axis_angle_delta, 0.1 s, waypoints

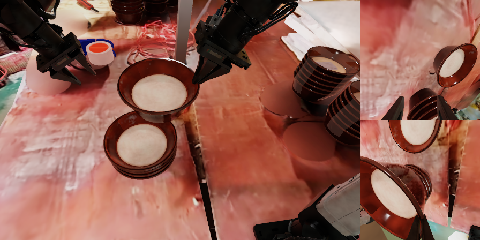R 277 -106 226, 3 44 -90, -10 -89 -44, 2. L 408 160 142, 9 -41 -91, 34 -85 41, 43. Camera -16 -14 465, 62 -13 -78, -13 -99 7

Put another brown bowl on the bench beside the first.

right position: 4.2 -9.4 -3.0; rotation: 0.01 0.08 -1.00 17.4; gripper: 0.0
left position: -9.1 -2.2 1.5; rotation: -0.03 -0.20 -0.98 12.0; gripper: 4.3
